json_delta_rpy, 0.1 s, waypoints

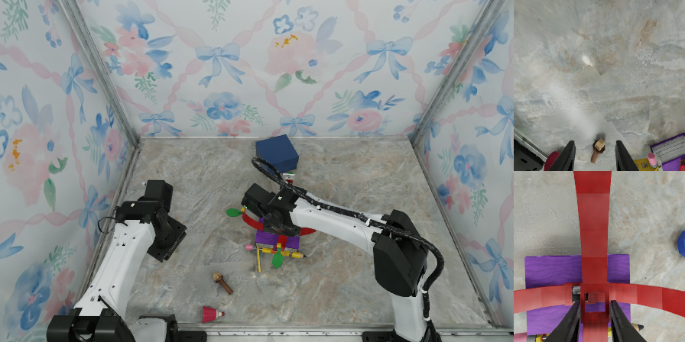R 299 -8 94, 37 -14 -92, -18 -98 8, 28. L 218 300 124, 16 -1 -99, 85 -51 14, 37. Camera -119 70 881, 62 0 -78, 0 -100 0

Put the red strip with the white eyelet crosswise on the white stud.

{"right": {"position": {"x": -0.9, "y": 14.4, "z": 2.3}, "rotation": {"roll": 4.5, "pitch": -1.4, "yaw": 0.8}, "grip": 0.26}, "left": {"position": {"x": 0.0, "y": 0.0, "z": 0.2}, "rotation": {"roll": 0.3, "pitch": -0.2, "yaw": 0.1}, "grip": 0.42}}
